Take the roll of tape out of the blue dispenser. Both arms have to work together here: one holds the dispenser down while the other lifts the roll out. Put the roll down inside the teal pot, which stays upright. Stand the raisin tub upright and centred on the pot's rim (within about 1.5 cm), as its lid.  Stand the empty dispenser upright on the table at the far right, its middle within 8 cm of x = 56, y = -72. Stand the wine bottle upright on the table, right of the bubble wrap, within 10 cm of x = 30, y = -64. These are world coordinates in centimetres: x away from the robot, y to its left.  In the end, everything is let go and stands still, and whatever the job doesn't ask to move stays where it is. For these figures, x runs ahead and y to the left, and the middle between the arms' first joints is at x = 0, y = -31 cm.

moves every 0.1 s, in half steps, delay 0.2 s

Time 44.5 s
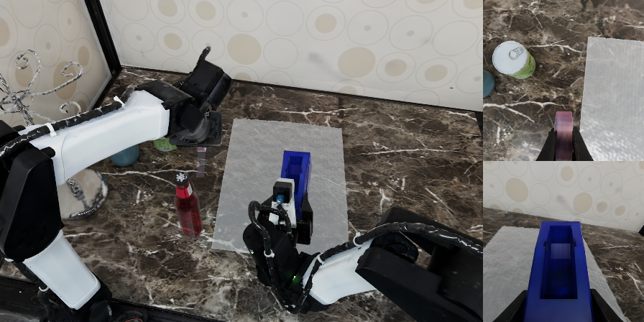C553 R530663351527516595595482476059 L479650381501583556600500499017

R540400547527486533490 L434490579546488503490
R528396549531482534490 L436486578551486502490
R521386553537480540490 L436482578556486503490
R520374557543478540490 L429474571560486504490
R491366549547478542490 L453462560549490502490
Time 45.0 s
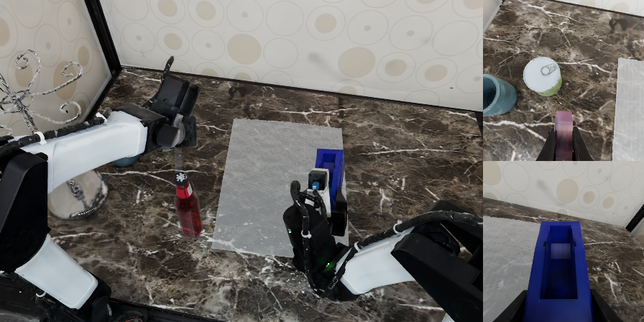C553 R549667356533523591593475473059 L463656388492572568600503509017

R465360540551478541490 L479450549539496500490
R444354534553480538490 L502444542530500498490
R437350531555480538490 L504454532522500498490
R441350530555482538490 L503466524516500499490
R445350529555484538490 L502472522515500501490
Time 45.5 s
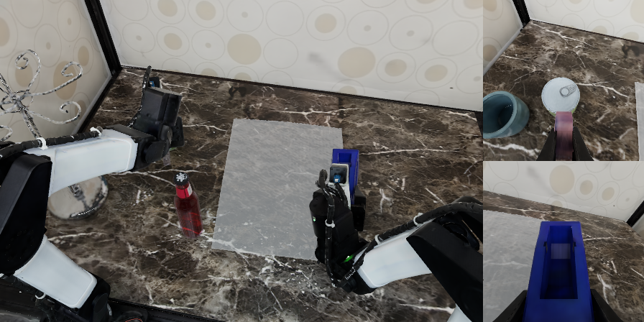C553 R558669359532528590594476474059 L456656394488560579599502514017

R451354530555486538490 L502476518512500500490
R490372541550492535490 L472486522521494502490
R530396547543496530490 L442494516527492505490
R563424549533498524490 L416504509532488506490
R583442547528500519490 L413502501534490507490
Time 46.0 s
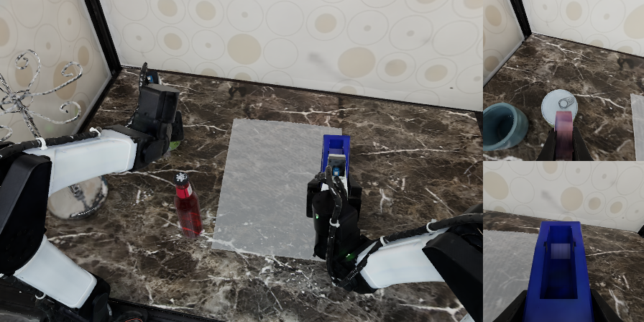C553 R552660361523521595597486480059 L454653397487552584599501515017

R578448543526496515490 L419486502538494507490
R567448540527490515490 L423476501540498506490
R561448539527488513490 L429474500540500504490
R561446539529488513490 L445486501535504503490
R561446541531488510490 L462502502531508504490
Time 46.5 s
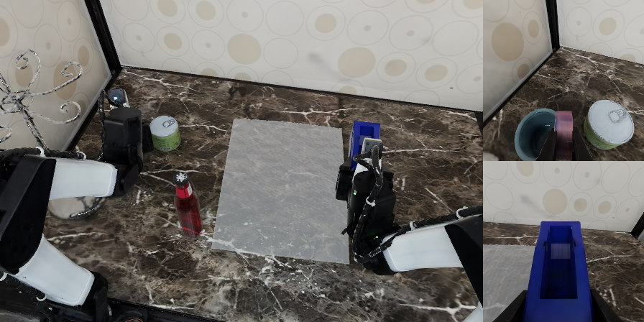C553 R569659369526522594596490475059 L435658395475539589597504525017

R564444544531488510490 L487510505521510502490
R563444549532488508490 L505508505513512502490
R562440555532486506490 L516492507510512498490
R560436557534486505490 L515494505506510499490
R562434557535486503490 L513508502500508498490
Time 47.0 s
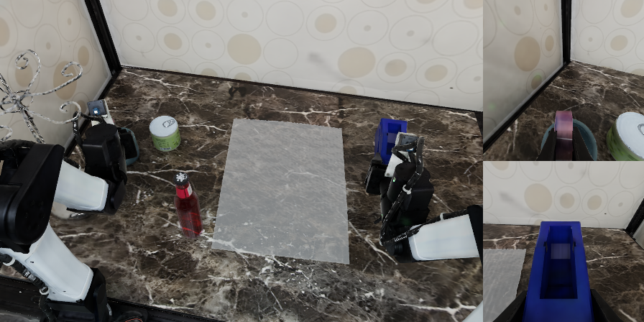C553 R588661374526525593597494475059 L424657394472523593596502528017

R562436555533486502490 L510512500498506498490
R564440554533486500490 L508514498498506498490
R566440554532486498490 L506516499
R566442554530486498490 L504514499
R568446552528486496490 L502506500
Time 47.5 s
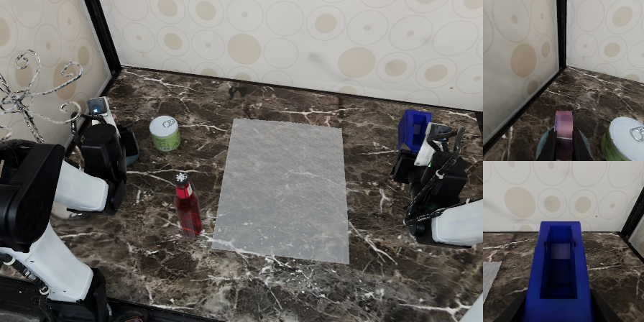C553 R604661381524524594597498475059 L426656395475521595597501525017

R568450552528486496490
R567452550527488494490
R567464548527488494490
R566470546525488493490
R549488539525486493490
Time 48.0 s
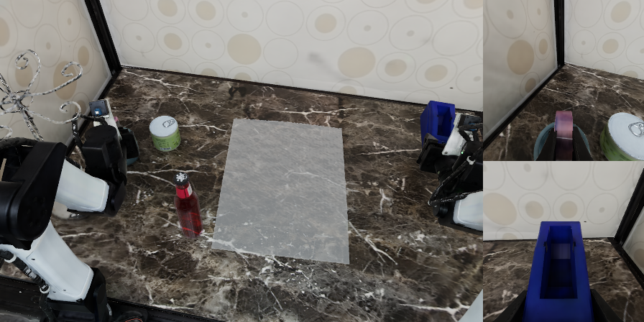C553 R621661389523523594597501476059 L426657395476522595597501524017

R531502531527488491490
R506514519523488491490
R496516513520488490490
R490502510520488490490
R492486510522488489490
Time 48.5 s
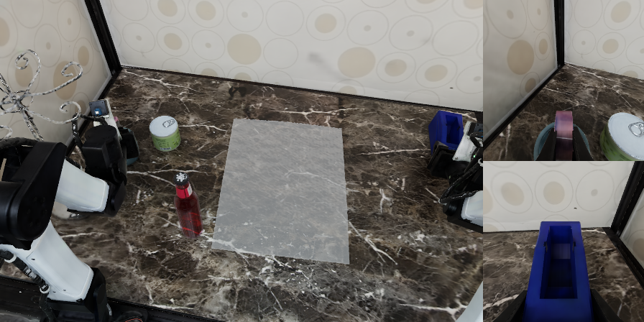C553 R630674391523529593597503475059 L426657395476522595597501524017

R492478510522490489490
R493482507521490492490
R493490506517492493490
R493498504513492495490
R491502504511492496490
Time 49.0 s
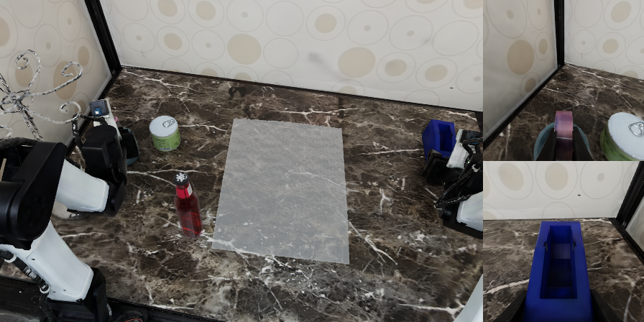C553 R630679391521531593597501477059 L426657394476522595597501524017

R490508502509492496490
R490514500508492498490
R490520500506492499490
R489524498504492499490
R489526498504492499490
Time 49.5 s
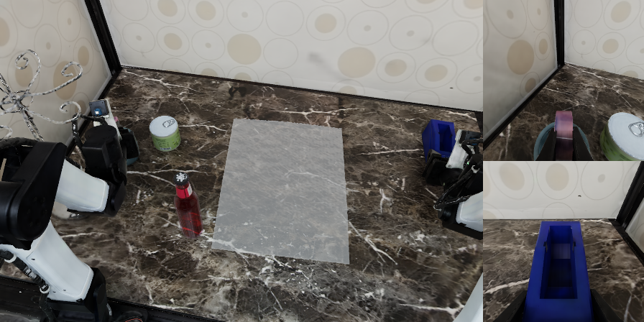C553 R630680391521530593597500478059 L426657394476522595597501524017

R489526498504492499490
R489524498504492499490
R489524496502494500490
R489524496502494500490
R489524496502494500490
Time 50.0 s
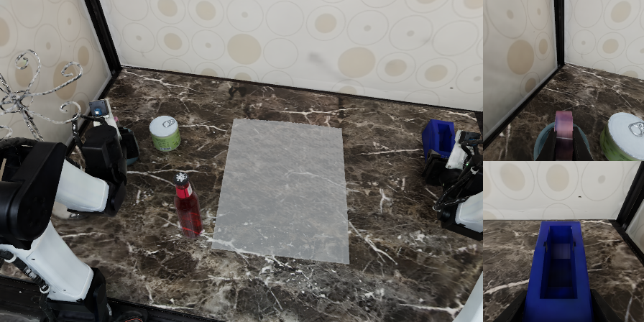C553 R630680391521529593598500478059 L426657394476522595597501524017

R491522496500494500490
R491520496498494502490
R491518494496496503490
R491518494496496503490
R491516494495496503490
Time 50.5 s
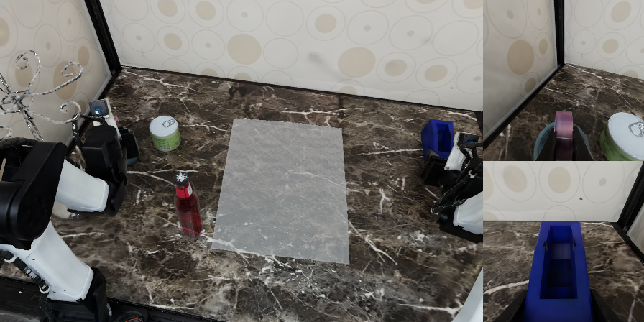C553 R630681392521526594598499479059 L426657394476522595597501524017

R493516493495496503490
R494516493495498503490
R495514495495500503490
R497514495495500503490
R497514495495500503490
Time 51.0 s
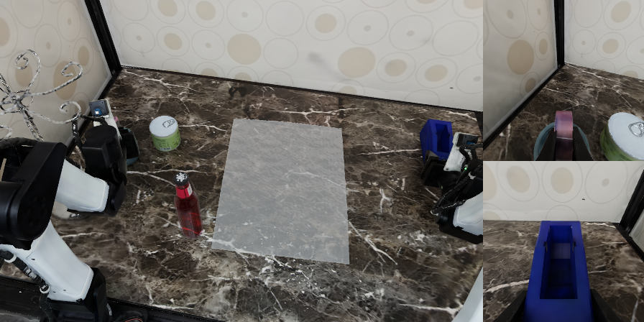C553 R629681392519525595598499481059 L426657394476522595597501524017

R497514495
R499514496
R499512496
R499512496
R499512496
R499512496
R499512496
R499512496
R499512496
R499512496
R499510496
R499510496
R500510498
R500508498
R500508498
R500506498
R500506498
R500506498
R500506498
R500506498
R500506498
R500506498
R500506498
R500506498498500500538 L496514503489500498490
R500506498498500500538 L495526503481500496490
R500502500500500500531 L495536507472500493490
R512454518519504492500 L494536511469500490490
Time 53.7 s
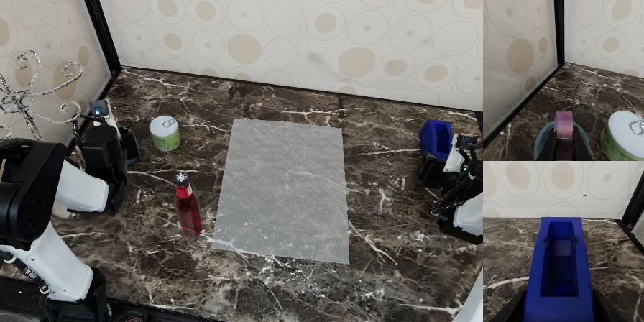C553 R628685390517532593598501482079 L426659394476524594597502524017

R513434516521504494500 L496538513469500488490
R513412512523504493500 L498544509467500486490
R512392508525504493500 L499548506465500487490
R511372506527504491500 L499548506465500489490
R513354504530504488500 L501536506476500491490
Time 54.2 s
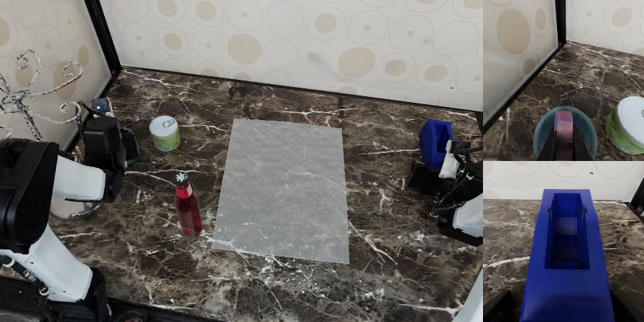C553 R626688388516537592599501483095 L425665395477542588597503524017

R513350502530504488500 L500530502482500493490
R496358491527502491500 L500526500489498494490
R480366482525498491500 L499518504493498495490
R458384474521494492500 L498512509495498497514
R444398475519490492500 L498508511497498496510
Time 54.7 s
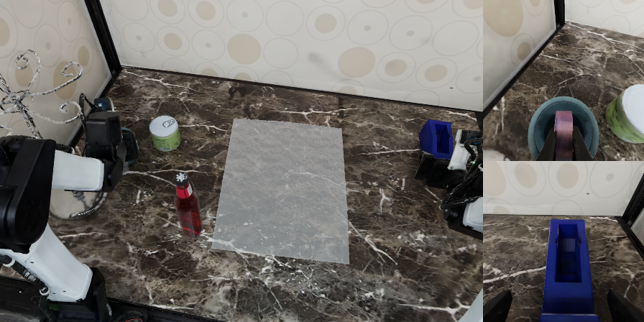C553 R625675385516535592598501483095 L426669395479553582597502523017

R428412478519486492500 L498504509500500498509
R422418479519486492500 L499502504
R424420479521486492500
R425418481521486492500
R429418482523486491500 L500478502
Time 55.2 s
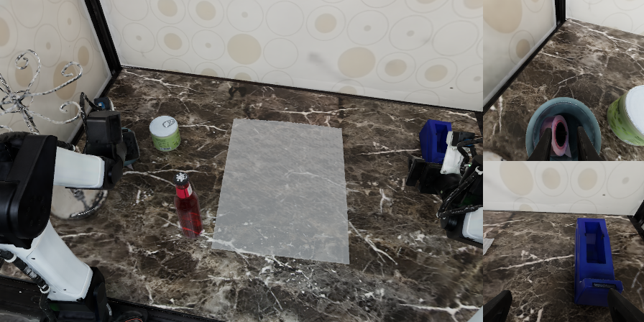C553 R612669377508539592599502490095 L425670396479554582597501524027

R429420484523488491500 L500456502
R429424482523488491500 L500438500511500504500
R429426482523490491500 L499426496524500505500
R433426483523490493500 L503438483535500509500
R435428482523492493500 L504454471542498514500
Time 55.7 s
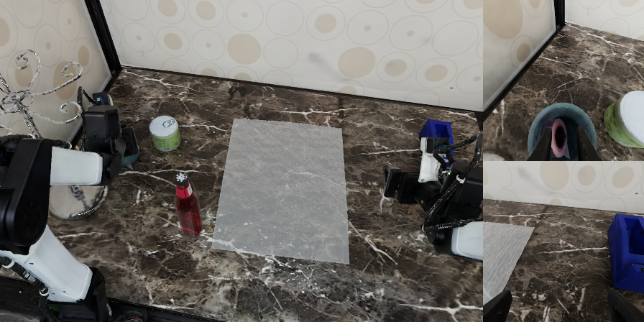C553 R594666370496541591600503503095 L426665397480552583597500524027

R435430482522492496500 L506466460546498517500
R433432483522492496500 L509458462553498518500
R433432483520494498500 L504448479546498513500
R433434483520494498500 L498450492533498510500
R433436483520496500500 L498456500522498508500
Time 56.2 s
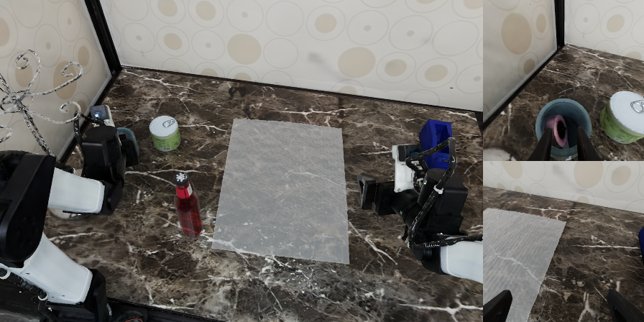C553 R577664362485543589599501516095 L427663390478534591597500524027

R435440482518496500500 L497472496514498507500
R436442484519496502500 L499484494507498507500
R436440484519496502500 L498492492503498505500
R434442485517496505500 L500498492
R434440485517496505500 L500500492
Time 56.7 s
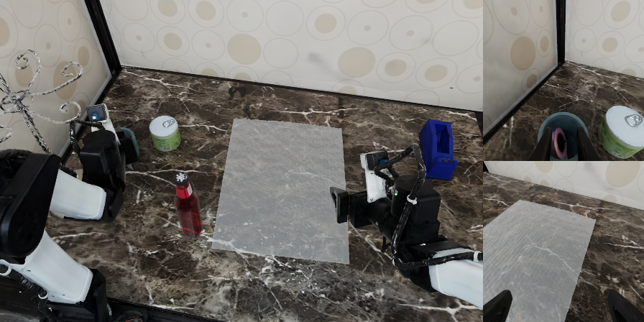C553 R561662356477545586597500526095 L427657391476523594597499524027

R434440487518498507500 L501498496
R433436489520498506500 L500494498
R429430492520498508500 L500492500
R428422496522498510500 L500496500
R425412501523500514500
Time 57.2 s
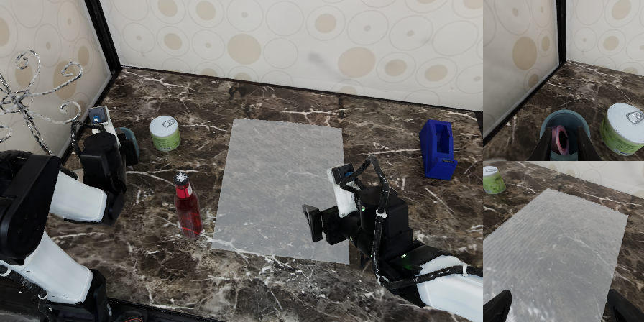C553 R545664347469551580593498537095 L427658389475523594597502525027

R421406504526500515500
R421408504524500518500
R419414502522498518500
R419422502520498516500
R416426499518498517500
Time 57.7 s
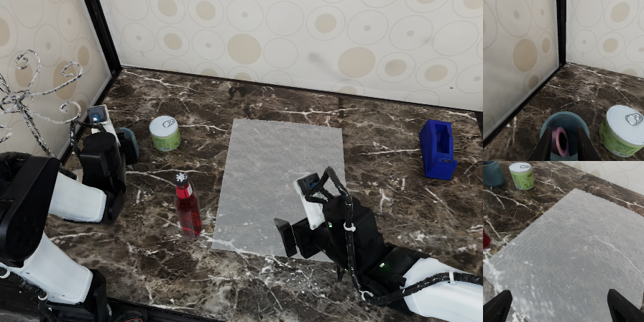C553 R528661339461553575588496548095 L427657389475522594597501525027

R414426497516498517500
R412424497516498519500
R408422500516498519500
R408424500514498520500
R404424501515498522500
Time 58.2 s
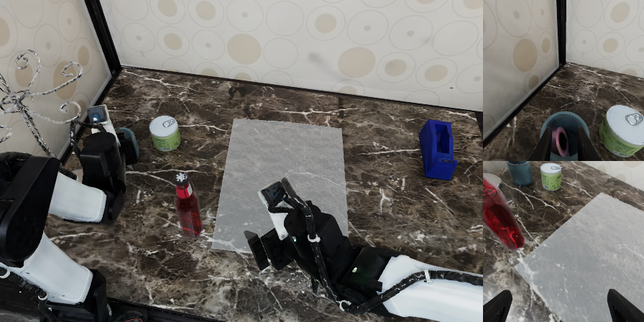C553 R512660332455555570582495556095 L427657389475522594597501525027

R407426502515498522500
R429430510515502522500
R436432517513502522500
R437430521513504524500
R433430520513502524500
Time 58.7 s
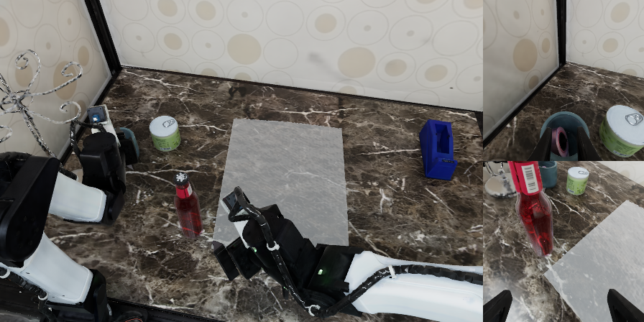C553 R498658328451557566577494563095 L427657389475522594597501525027

R438430519515502524500
R448432525515504524500
R453432530515506524500
R453432532513506524500
R455432531515506525500
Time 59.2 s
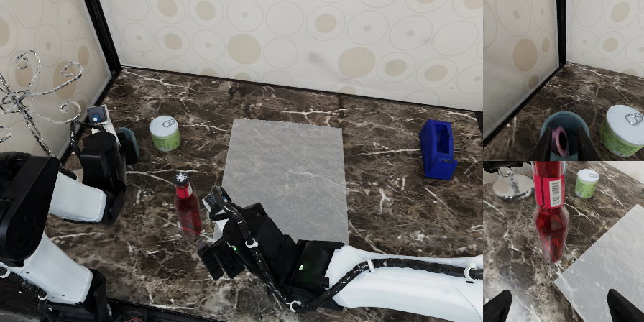C553 R491658328450558564576494565095 L427657389475522594597501525027

R457432531515504525500
R457434531513504526500
R455430531515504525500
R459428529515504525500
R464432526515504525500
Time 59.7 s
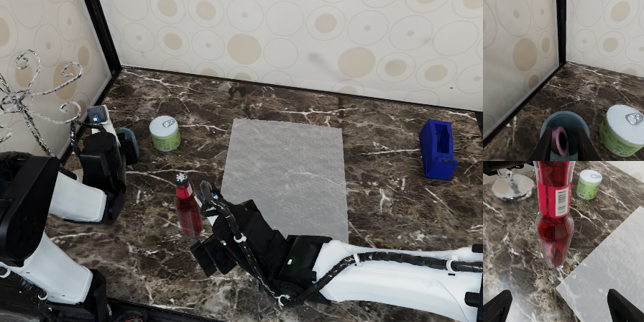C553 R488658329450559564576494565095 L427657389475522594597501525027

R470434522513504526500
R472436522513504524500
R472434522513504526500
R470434522513504526500
R474438522513504524500
R477446519513504522500
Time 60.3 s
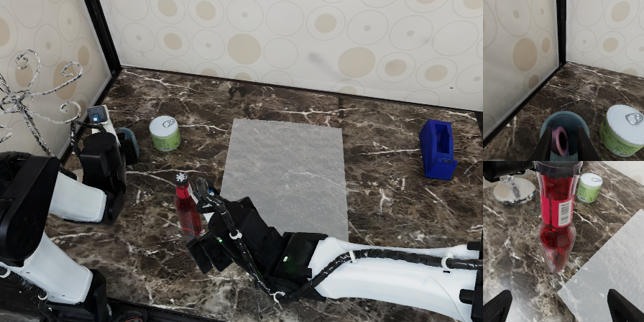C553 R486657330449558564576494565095 L427657389475522594597501525027

R485460515509504516500
R490470512509504513500
R493480507506502509500
R497486505503502505500
R498494502
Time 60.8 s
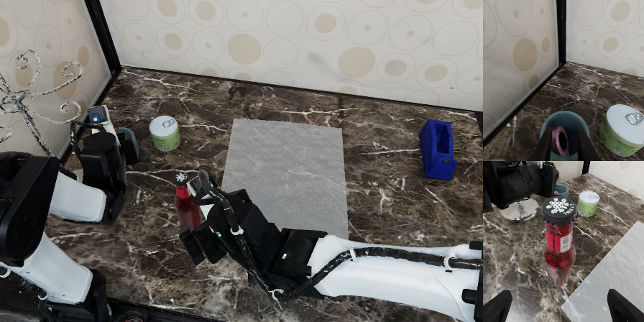C553 R483651332446551567577497564095 L427657389475522594597501525027

hold
hold
hold
R485500517
R470500533
R455504548
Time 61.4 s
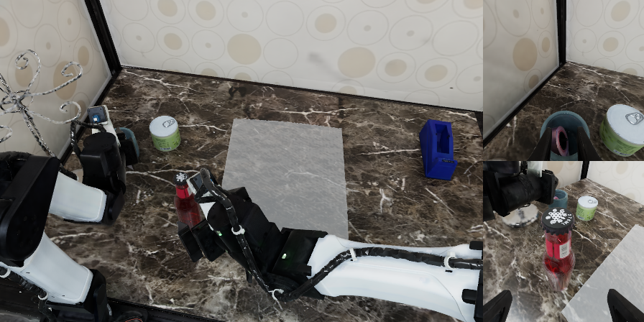C553 R482649333445548568577499563095 L427657389475522594597501525027

R453518552497498495500
R457524549496496493500
R460526543496494493500
R476526523496492491500
R489528506496492491500
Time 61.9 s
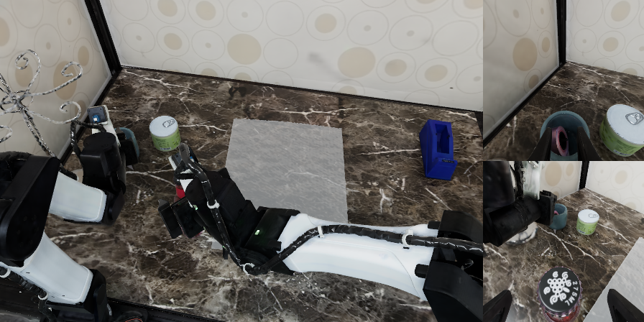C553 R473646344445545570579501561095 L427657389475522594597501525027

R499528494494492489460
R500526492494494491460
R501526494496494491460
R501526494496494491460
R501524494496494493460
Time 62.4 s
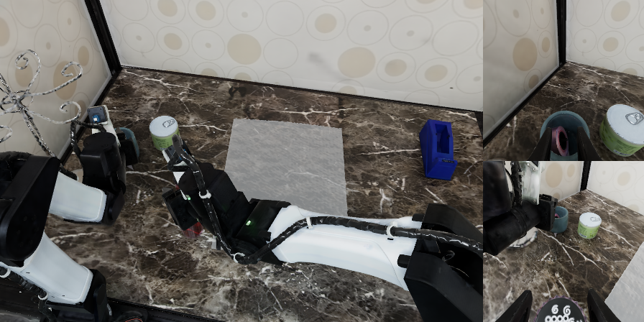C553 R470647346445545570578500562051 L427657389475522594597501525027

R501522496496496493472
R501522496496498493471
R501522496496498493471
R498494498500498498490
R494466501503498505490
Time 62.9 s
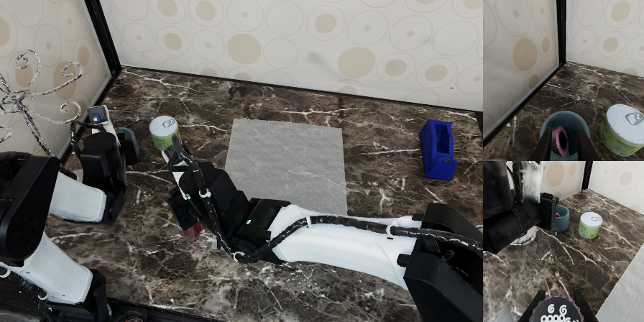C553 R470647346444546569578500563030 L427657389475522594597501525027

R491438504506500511490
R487412507510500518490
R487384509512502520490
R487356509515502524490
R488356511516502527490
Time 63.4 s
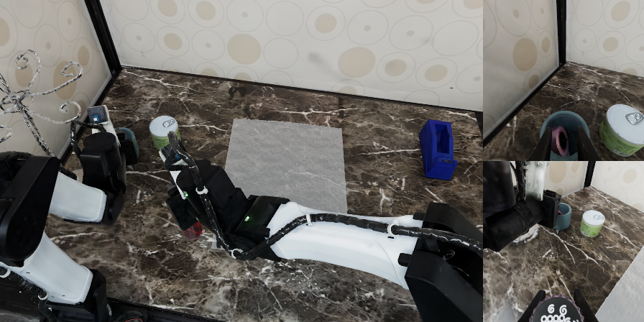C553 R470647346444548567576499564030 L427657389475522594597501525027

R495332513521504533490
R493334514522504536490
R491336514524506538490
R489336516527506542490
R487336517527506543490
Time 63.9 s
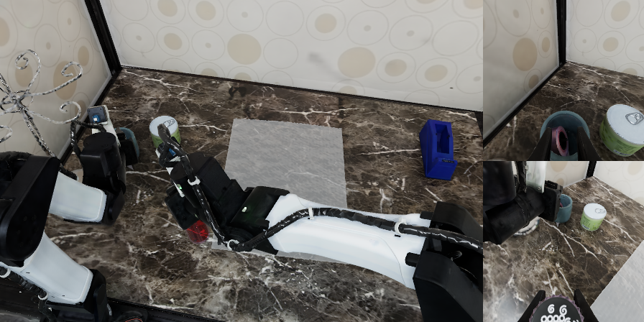C553 R471647345447556564575496566030 L427657389475522594597501525027

R487334519527506543490
R487334519527506543490
R489340516527506542490
R493356514524506538490
R500358512521506534490
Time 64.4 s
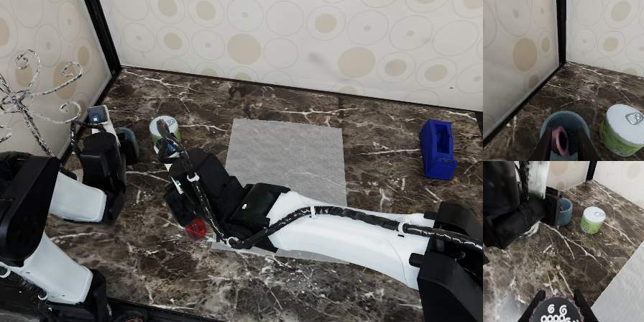C553 R470642345446553565575497566030 L427657389475522594597501525027

R525384511518506527490
R547412509512506520490
R569450509506506511490
R583486508503508505490
R587522505
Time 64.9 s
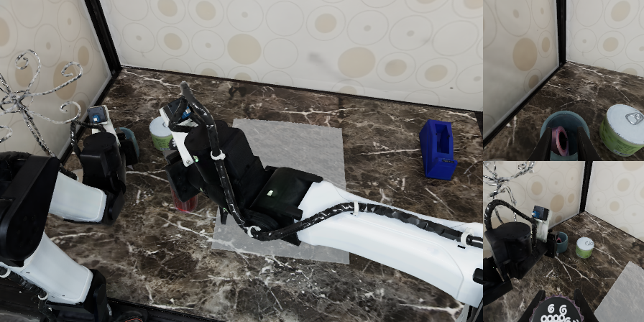C553 R474618346441537572578503563030 L427657389475522594597501525027

R580542502497504495490
R574542501 L516508511498488500500
R571532498500500498490 L535514522494474499500
R571526498502498500490 L547516531492462500540
R571524498502498500490 L537510533494448499540
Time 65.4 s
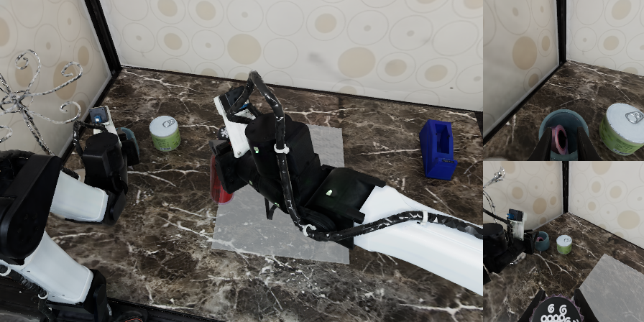C553 R492617348446536576582502557030 L427658389475523594597502526027

R569526498502498500490 L524512528494440499540
R569530500502498500490 L520520520492436500530
R567532499502498498490 L519522514492436500520
R565534499 L521524512490436502506
R566534501499496496490 L520524508490436502500
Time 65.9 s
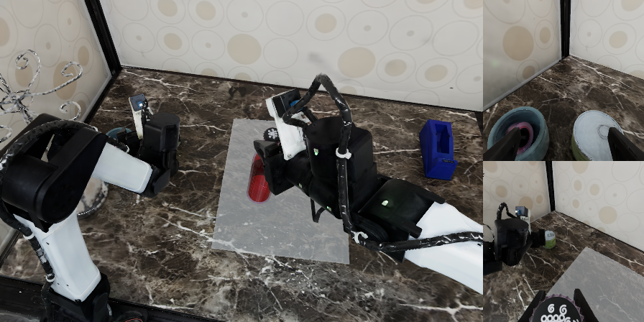C553 R513617348452535580586501551030 L443661400455528585588501547092

R565536499499496496490 L521526504489436504500
R563540500497496495490 L520524496487438505500
R563544498497494495490 L518522488487440507500
R561546498497494495490 L508534480487448509500
R563548498496492493490 L503542475488456511500
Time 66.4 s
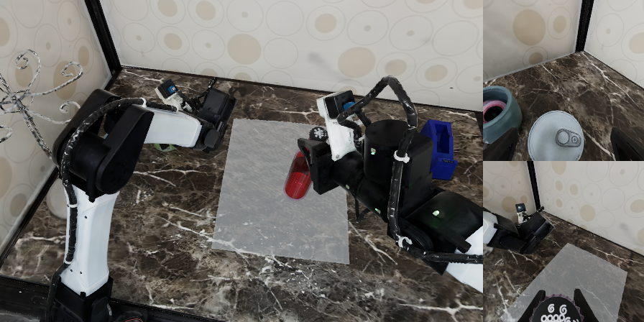C553 R531617349457534584589500545030 L455664409433534566569496572095

R559548498494492493490 L491534467488468513500
R557546501494490493490 L477516458489480516500
R557546501494490493490 L471496459489488515500
R555548499493488495490 L480496473490494512500
R555548499493488495490 L486496482492496512500
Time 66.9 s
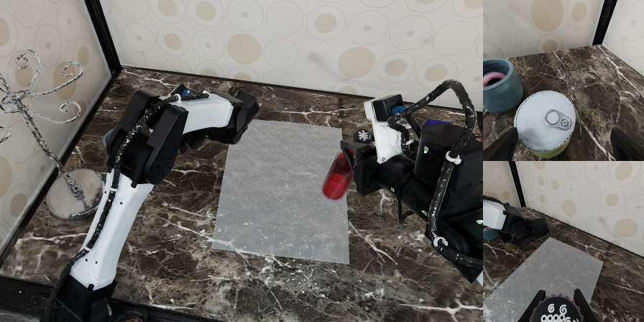C553 R550619350464535587592496539030 L459671410422536551553496585095

R553550498493488495490 L489496488492498512500
R553548498493486495490 L492496491492500510500
R553546498493486495490 L493494493494500509500
R553544498493484497490 L495492497497502507500
R553542498493484497490 L498494500
